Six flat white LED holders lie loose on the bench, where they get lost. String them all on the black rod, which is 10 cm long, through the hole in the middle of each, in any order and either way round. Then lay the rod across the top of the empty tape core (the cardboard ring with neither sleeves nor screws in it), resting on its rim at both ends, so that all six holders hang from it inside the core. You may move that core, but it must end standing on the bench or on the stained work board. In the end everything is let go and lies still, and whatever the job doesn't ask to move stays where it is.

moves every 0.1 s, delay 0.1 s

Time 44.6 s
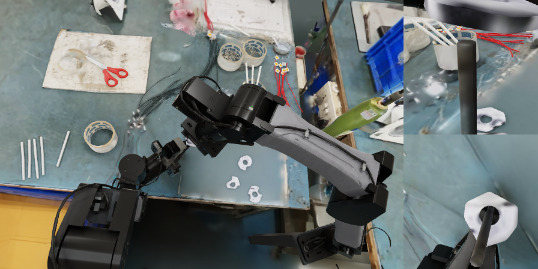C566 R513644309477595522574531440030 L514663314579506561560514421007

R506503512501506498500
R506501512502506499500
R507497511502506500500
R507495511503505500500
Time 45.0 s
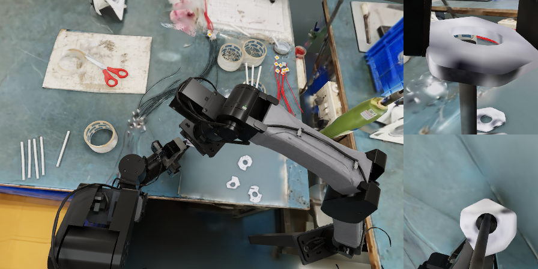C566 R512647309479596521574529439030 L514663314579506561560514421007

R507495511503505500500
R507495511503505500500
R507495511502505500500
R507495511502505500500
R507495511502505500500
R507495511502505500500
R507495511502505500500
R506495510502504500500
R503495506502503501500
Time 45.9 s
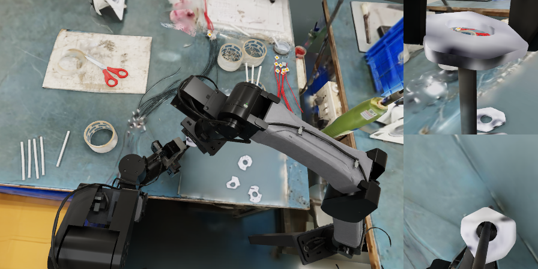C566 R514646311480596522572529438030 L514663314579506561560514421007

R501497502
R500498500
R500497500
R500498500
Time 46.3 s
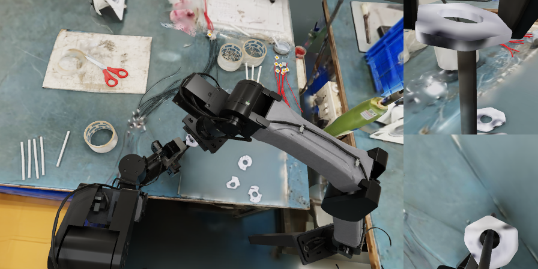C566 R514646312481595523571530437030 L514663314579506561560514421007

R500498500
R500498500
R500497500
R500498500
R500498500
R500498500
R500498499
R500498500
R500498500
R500498499
R499498498 L500500500499500500494
R498498497499500501500 L501500500498500499494
R498498497
R498498497
R498498497
R498498497
R498498497
R498498497
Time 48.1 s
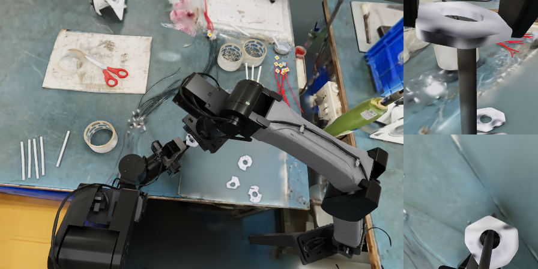C566 R514646312481595523571530436030 L514663314579506561560513421007

R498498497
R498499497
R498500497
R498500497
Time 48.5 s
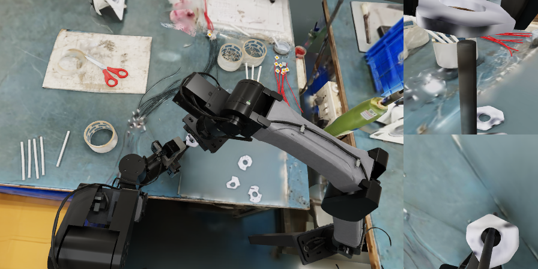C566 R514646312481595523571530436030 L514664314579506561560512421007

R498500497
R498500497 L500498500
R498500497 L500498500
R498500497 L500498500
R499500498 L500498500
L500498500
R499500498 L500498500
R499500498 L500498500
R499500498
R499500498
R499500498
R499500498
R499500498
hold
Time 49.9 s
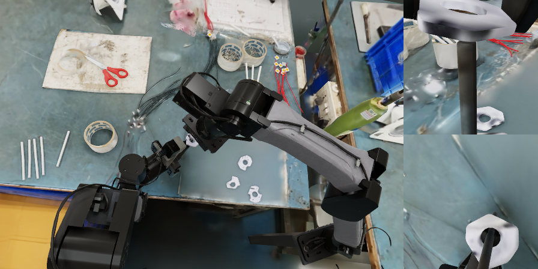C566 R514646312480595523571530436030 L514664314579506561560512421007

hold
hold
hold
R500502500
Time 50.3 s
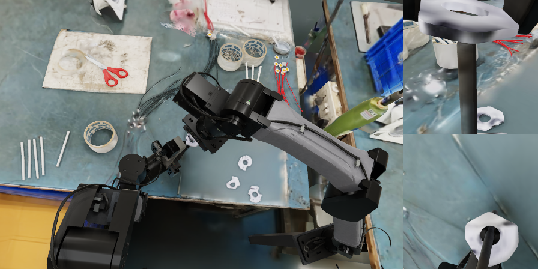C566 R514646312480595523571530436030 L514664314579506561560512421007

R499504500
R499505500500499499500
R499507500
R499510501499500498500
R499512501
R499515501498500497500
R498516501498500497500
R499514501499500497500
R499510501
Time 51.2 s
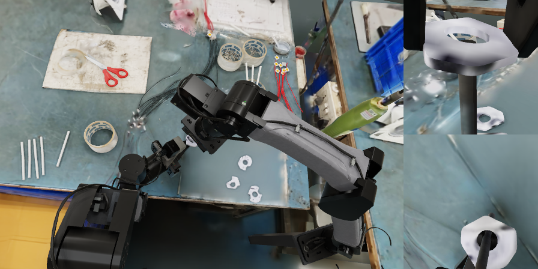C566 R514648312482596521571528436030 L514664314579506561560512421007

R499505501
R500505501
R500505501
R500505501
R500505501
R500505501
R500505501
R500505502
R500505501
R500505501
R500505501
R500505502
R500505502
R500505501
R500505501
R500505501
R500505501
R500505501
R500505501
R500505502
R500505502
R500504501
R500502501
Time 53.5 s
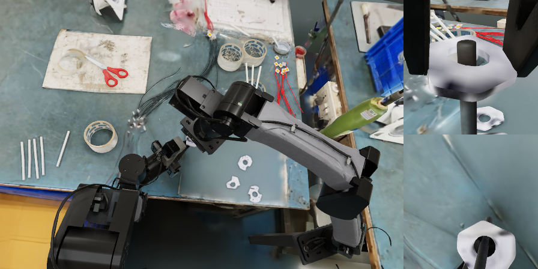C566 R514650312483596521572527435030 L514664314579506561560512421007

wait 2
R499506501500500499500
R498511502499500498500
R498515502499500497500
R497516502498500497500
R497509501499500498514
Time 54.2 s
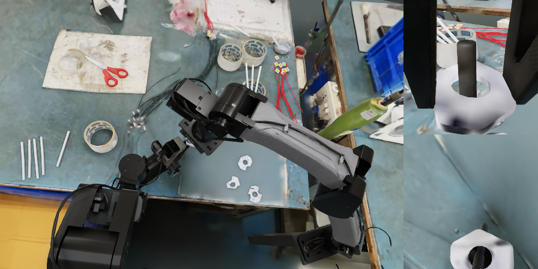C566 R513653312485597519572524435030 L514664314579506561560512421007

R498502501500500500514
R498495501501500501509
R499492502
R499492501
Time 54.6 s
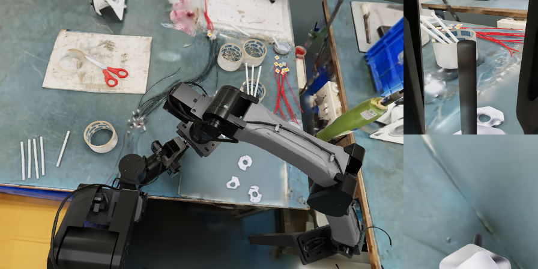C566 R513657312488598518573521435043 L514664314579506561560512421007

R499492501
R506490510
R514488519
R522489527502498501500
R530490534502496500500
R530489531503494501500
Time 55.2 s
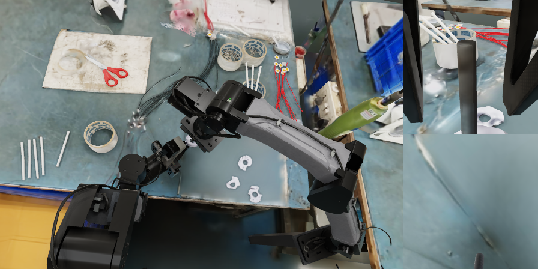C566 R517658317490598518572519434043 L514664314579506561560512421007

R527488528505490501517
R525489525508486501517
R522490524509485501509
R521496523509485499500
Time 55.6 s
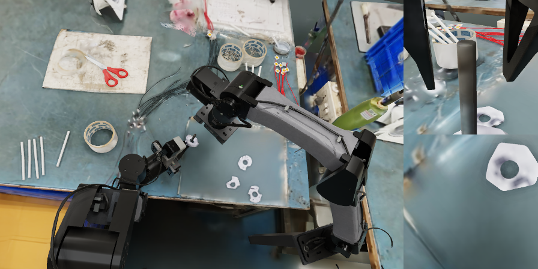C566 R528663325495599516577514437059 L514664314579506561560512421007

R518497523509486499500
R515496521509488499500
R511495517507491499500
R507491515507493500500
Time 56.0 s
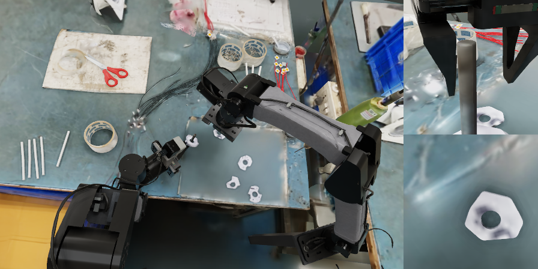C566 R535670328498599516583511446059 L514664314579506561560512421007

R505491512506495500500
R505493509505496500500
R504494508504497500500
R504495508504498500500
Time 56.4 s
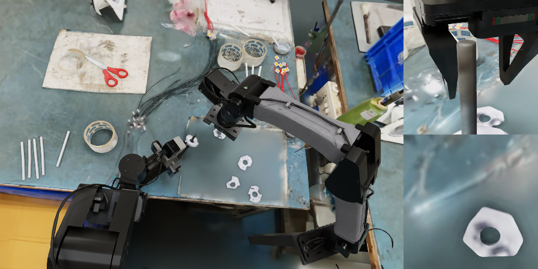C566 R535672330498598517586510449059 L514664314579506561560512421007

R504496508503498499500
R504499507502498499500
R505501507502498498500
R505500507502498498500
